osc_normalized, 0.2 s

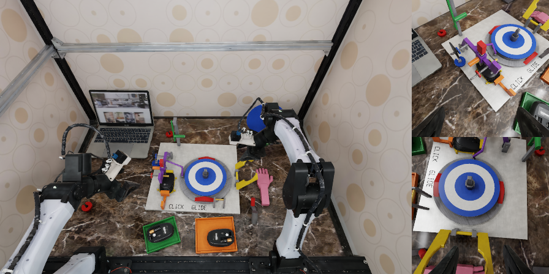R 376 -199 181, 7 56 -83, 99 3 11, 55. L 257 221 190, 54 -51 -67, -69 -73 0, 90. Camera -135 -54 879, 65 0 -76, -1 -100 0

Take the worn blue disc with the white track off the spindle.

[-0.057, 0.325, -0.039, -0.270, 0.094, -0.014, -0.19, 0.000, 0.000, 0.000, 0.000, 0.000, 0.000, -0.93]
